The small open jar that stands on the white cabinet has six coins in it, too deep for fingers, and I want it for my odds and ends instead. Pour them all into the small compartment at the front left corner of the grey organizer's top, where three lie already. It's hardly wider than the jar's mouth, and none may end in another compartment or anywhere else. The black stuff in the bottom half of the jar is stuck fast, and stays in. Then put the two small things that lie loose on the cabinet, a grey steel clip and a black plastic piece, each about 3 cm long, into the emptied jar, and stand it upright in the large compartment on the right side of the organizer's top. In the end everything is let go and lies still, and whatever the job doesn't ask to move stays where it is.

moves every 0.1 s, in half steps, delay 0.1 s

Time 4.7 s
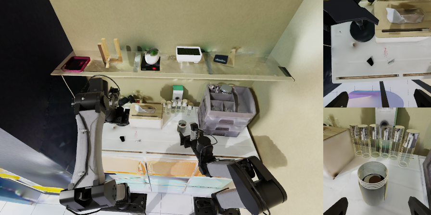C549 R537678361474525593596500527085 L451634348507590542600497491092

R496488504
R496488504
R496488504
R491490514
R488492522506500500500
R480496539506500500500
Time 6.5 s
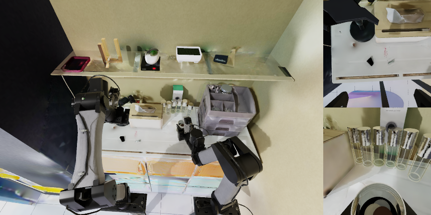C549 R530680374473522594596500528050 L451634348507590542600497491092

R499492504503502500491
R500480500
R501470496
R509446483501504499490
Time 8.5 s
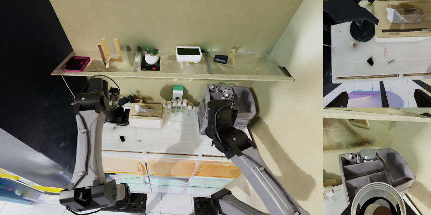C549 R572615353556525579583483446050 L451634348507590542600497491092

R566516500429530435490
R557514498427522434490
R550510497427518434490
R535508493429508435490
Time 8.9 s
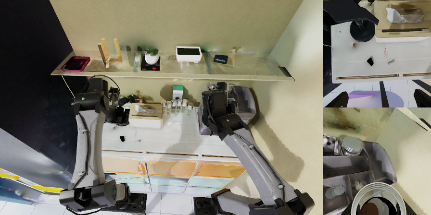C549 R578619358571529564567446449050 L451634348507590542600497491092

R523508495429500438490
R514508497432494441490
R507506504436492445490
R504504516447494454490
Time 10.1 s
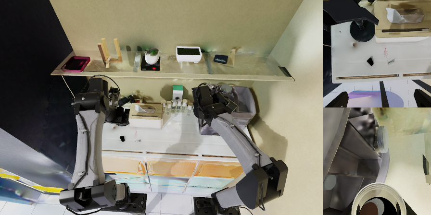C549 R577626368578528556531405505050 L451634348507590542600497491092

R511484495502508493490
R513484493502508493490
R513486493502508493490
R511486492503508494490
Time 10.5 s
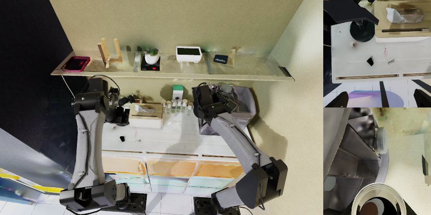C549 R577626369578528556531405505050 L451634348507590542600497491092

R511486492503508494490
R511486492503508494490
R511486492503508494490
R511486492503508494490
R511486492503508494490
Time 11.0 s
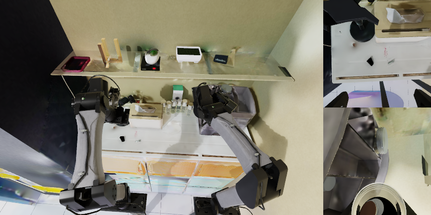C549 R577626369578528556530405505050 L451634348507590542600497491092

R510488493501508496490
R509490494501506496490
R506494497
R506500497
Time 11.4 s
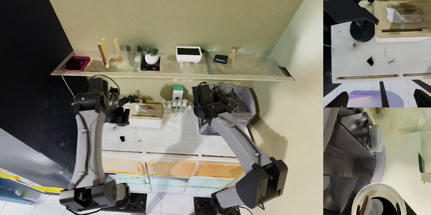C549 R578624368580526555529404503050 L451634348507590542600497491092

R504500499
R504502499
hold
hold
R504502499
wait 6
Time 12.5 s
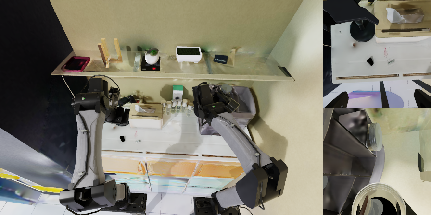C549 R579624368580525554528404503050 L451634348507590542600497491092

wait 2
R499500499494498497490
R499500499490496493490
R499500499479492487490
R499500499472490483490
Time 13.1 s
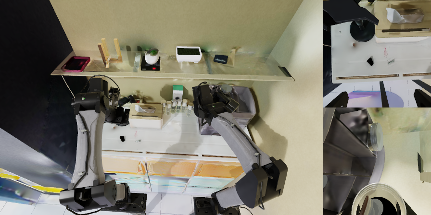C549 R579624368580525554526404505050 L451634348507590542600497491092

R499500499468490478490
R499500499465488475490
R499500499462488475490
R499500499462488475490
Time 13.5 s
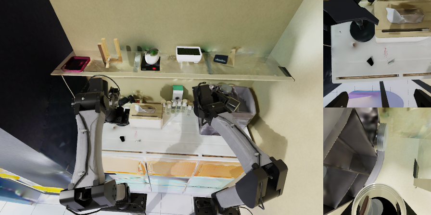C549 R579624368580525554516404521050 L451634348507590542600497491092

R499500499462488475490
R499500499461486474490
R499500499461486474490
R499500499461486474490
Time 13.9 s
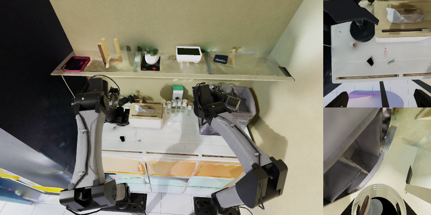C549 R579624368580525554503408538050 L451634348507590542600497491092

R499500499462488475490
R499500499462488475490
R499500499462486475490
R499500499461486474490
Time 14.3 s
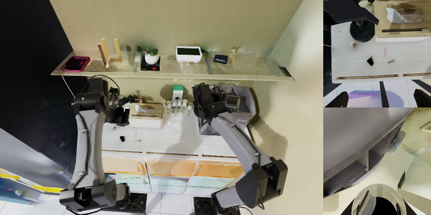C549 R579624368580525554490416554050 L451634348507590542600497491092

R499500499466488477490
R499500499472490483490
R499500499483494488490
R499500499489496494490
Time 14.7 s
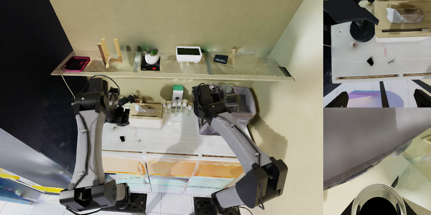C549 R579624368580525555478428566050 L451634348507590542600497491092

R499500499494498497490
hold
R499500499504500504490
R499500499514504512490
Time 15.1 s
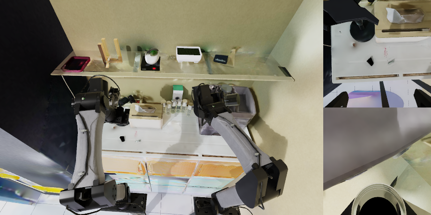C549 R579624368580525554477429567050 L451634348507590542600497491092

R499498499538512527490
R499498499559518540490
R499496499576524552490
R499496499585526559490
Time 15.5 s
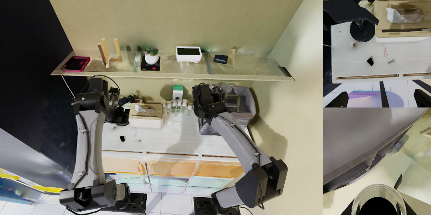C549 R579624368580525554489417555050 L451634348507590542600497491092

R503496480591528562490
R509498461594530565490
R512496438595530566490
R515492418595530566490
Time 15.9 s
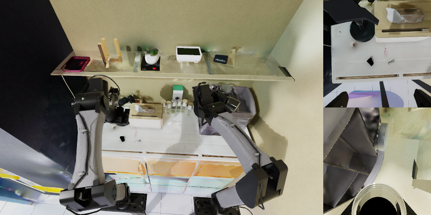C549 R579624367580525554520403516050 L451634348507590542600497491092

R503488417594526568490
R493492424590522566490
R456524440571504565490
R424554451551484562490
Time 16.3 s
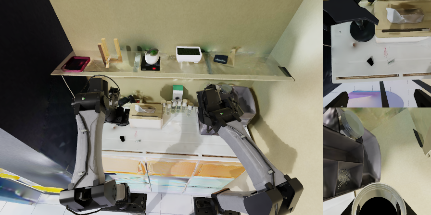C549 R580621357579526555548418469050 L451634348507590542600497491092

R394580463536462560490
R379592470527450560490
R369594480526442561490
R360590491527438563490
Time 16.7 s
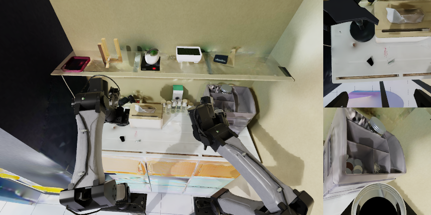C549 R566632350562533571571437467050 L451634348507590542600497491092

R356586498527436565490
R350578503529434567490
R344570506527432568490
R340564508529430570490
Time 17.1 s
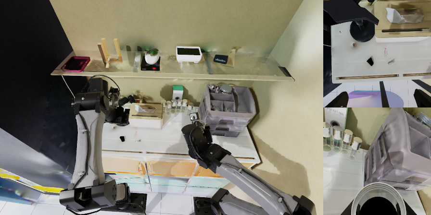C549 R547650348531538587590458487050 L451634348507590542600497491092

R340556508530430571490
R337548507531430573490
R360546505529440561490
R384542501526450553490
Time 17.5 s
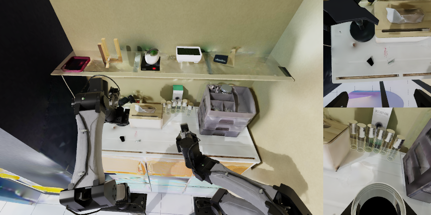C549 R529668349497536593597480511050 L451634348507590542600497491092

R418528499523464544490
R439518498523474539490
R453498495521480533490
R463496491517482526490
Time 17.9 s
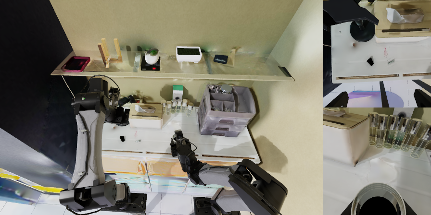C549 R521680350483530594597490520050 L451634348507590542600497491092

R471500484510482519490
R475502483505484514490
R476502481503484511490
R476502481500484508490
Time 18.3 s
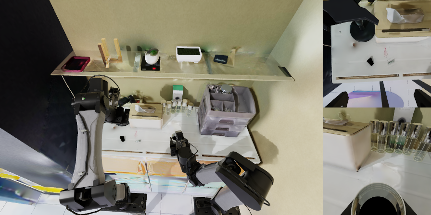C549 R520680351481523595598495521050 L451634348507590542600497491092

R476502481500484508490
R478502480500484508490
R478502480500484508490
R478502480498484507490
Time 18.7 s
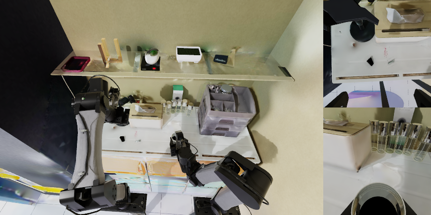C549 R520680351481523595598495521050 L451634348507590542600497491092

R476502481498484507490
R476502481498484507490
R476502481498484507490
R476502481498484507490
R476502481498484507490
R480502483498486507490
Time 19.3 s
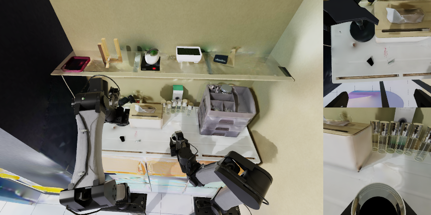C549 R520680351479523595597496522050 L451634348507590542600497491092

R485502487500488506490
R490502490500492503490
R493500493
R494500494
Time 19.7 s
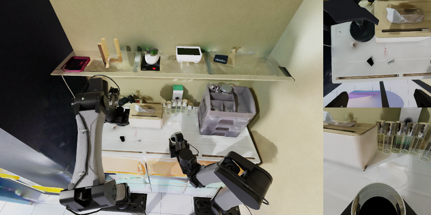C549 R518680349475522594596498526050 L451634348507590542600497491092

R496502496
R497502497
R497502497
R497502497
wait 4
R499500499500500500539 L504512493503506500495
R499500499500500500539 L509524486507514499495
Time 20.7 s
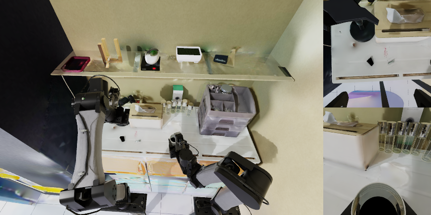C549 R517680349474522594596498527057 L451634348507590542600497491091

R500500500500500500524 L522554476516532499492
L532568472525546498492
R506496492 L535584493528558498492
R510492482 L536590523527566496492
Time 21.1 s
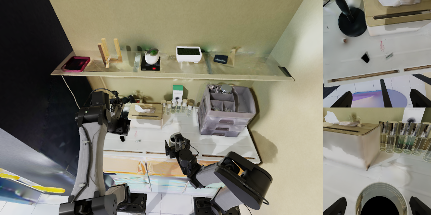C549 R517680348473523594596498528088 L454647342513590541598495479080

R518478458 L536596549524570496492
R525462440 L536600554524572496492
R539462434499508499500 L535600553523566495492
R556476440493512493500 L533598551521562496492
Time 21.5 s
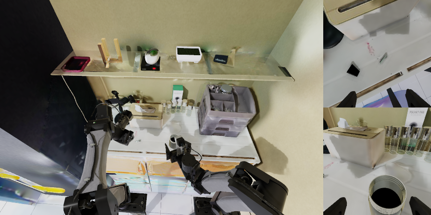C549 R516675340467519593594501533088 L458666344529588538586494450068

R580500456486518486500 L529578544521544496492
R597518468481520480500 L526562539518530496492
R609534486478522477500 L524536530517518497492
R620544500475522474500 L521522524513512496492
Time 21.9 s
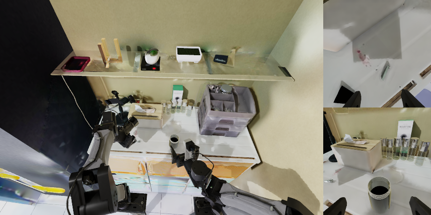C549 R525665333469515594595506530088 L461680349536586536576495435056

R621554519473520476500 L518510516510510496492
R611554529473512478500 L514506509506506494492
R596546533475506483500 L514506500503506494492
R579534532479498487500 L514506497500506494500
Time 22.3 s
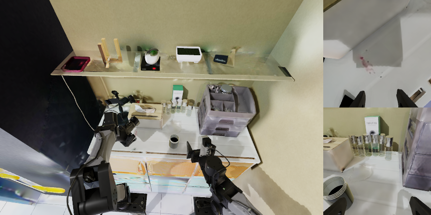C549 R547668338488522597599503511088 L461681352536584540575499433044

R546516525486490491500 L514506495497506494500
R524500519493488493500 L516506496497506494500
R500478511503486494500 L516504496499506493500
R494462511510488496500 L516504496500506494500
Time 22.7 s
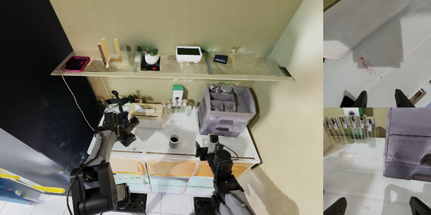C549 R558676341491534593600502509088 L461682352536584540574499433041

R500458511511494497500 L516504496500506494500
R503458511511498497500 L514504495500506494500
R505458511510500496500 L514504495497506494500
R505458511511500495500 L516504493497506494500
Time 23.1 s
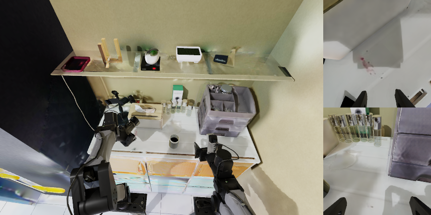C549 R556676341487535593599502513088 L461682352536584540574500433041

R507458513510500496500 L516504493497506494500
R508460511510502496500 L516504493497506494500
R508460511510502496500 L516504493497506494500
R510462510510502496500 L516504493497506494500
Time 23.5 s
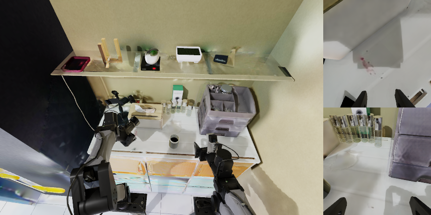C549 R556676341486535593599502514088 L462682352536584540574500433040

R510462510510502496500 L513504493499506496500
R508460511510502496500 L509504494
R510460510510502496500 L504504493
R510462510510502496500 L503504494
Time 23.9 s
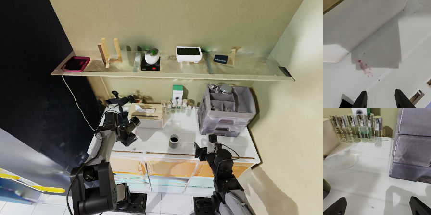C549 R556676341486535593599502514088 L463681352538584539573499432040

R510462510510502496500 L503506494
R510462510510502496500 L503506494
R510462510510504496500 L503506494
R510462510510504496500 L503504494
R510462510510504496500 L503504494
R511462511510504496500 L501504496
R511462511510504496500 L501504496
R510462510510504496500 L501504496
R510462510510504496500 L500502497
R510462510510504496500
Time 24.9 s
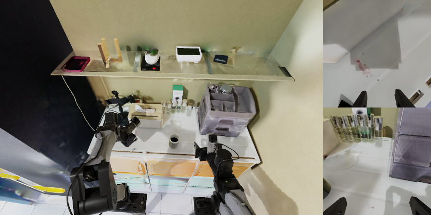C549 R556676341486535593599502514088 L463682352539583539573498431040

R511462511510504496500
R511462511510504496500 L497502486
R510466510510504496500 L495504474499502499500
R510474507507504496500 L488502453499506499500
R510474507507504496500 L483496439500508500500
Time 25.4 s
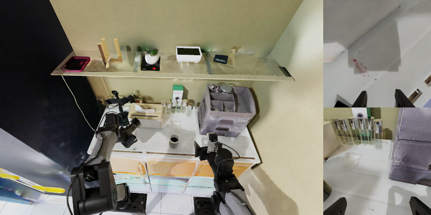C549 R556674342486533593599502514088 L463683350540584537571497430040

R510474507507504496500 L480490430503510500500
R510474507507504496500 L484490426501512499500
R510474507507504496500 L490494438499512499500
R508478506507502496500 L495496449499512499500
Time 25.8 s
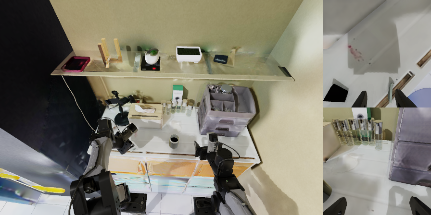C549 R556673342486533594599502514088 L460683342541583538569499428040

R508488503 L502496465499508499500
R507494502 L503496475
R503496500 L502494482
R503496500 L500494486
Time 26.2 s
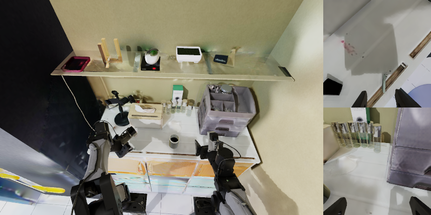C549 R557672343487532594599500514088 L459683338543583536566499425040

L500494486
L502494487
L500494489
L500494489
L500494489
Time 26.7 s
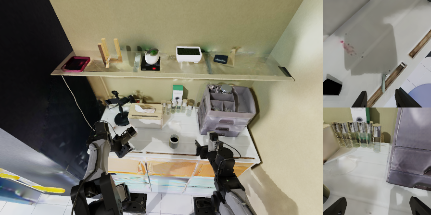C549 R557672343487531594599500514088 L459683338543583535565499424040

L500494489
L500494489
L500494489
L500498492
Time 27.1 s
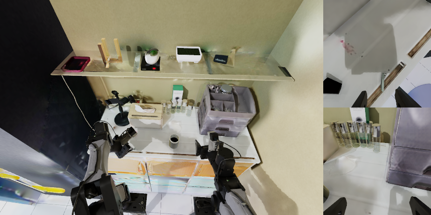C549 R557672343487531594599500513088 L459682337543583536566499425040

L500500494
hold
hold
hold
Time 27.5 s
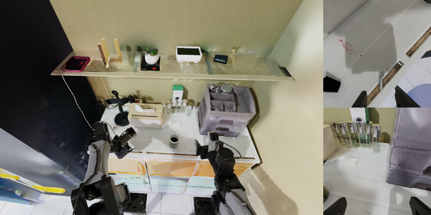C549 R557672343487531594599500513088 L459682336543583535566498425040

L501506501
L501512504
L503516509500500503500
L501512513
L498514518
L497516520
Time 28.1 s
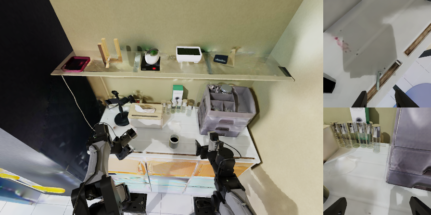C549 R557672343487531594599500513088 L460684335544583534566497425040

L498520521
L497520520
L497520520
L498522518500496506500
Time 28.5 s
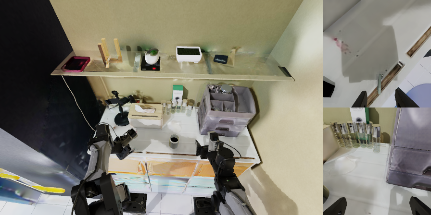C549 R557672343487531594599500513088 L460686336544583534565497424040

L500520517500496506500
L498522516500496506500
L494522517500496506500
L494522517500496506500
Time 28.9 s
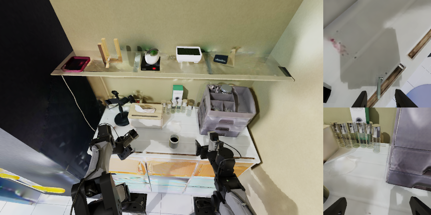C549 R557672343487531594599500513088 L461688337544583534565497424040

L495522518500498506500
L495524518500498506500
L496522515500496506500
L496524515500496506500
